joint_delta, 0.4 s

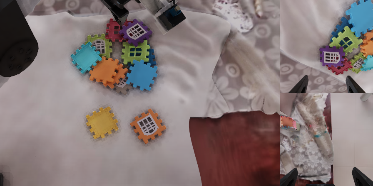R joints -12 76 98 -85 -7 -11, 270 -438 310, 45 2 -89, 1 -100 -2, 95. L joints -50 149 145 -92 0 95, 298 35 63, -7 8 -99, -56 82 10, 66. Camera -118 13 711, 36 4 -93, -11 -99 -9

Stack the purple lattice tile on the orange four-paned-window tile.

L504501503485499512501
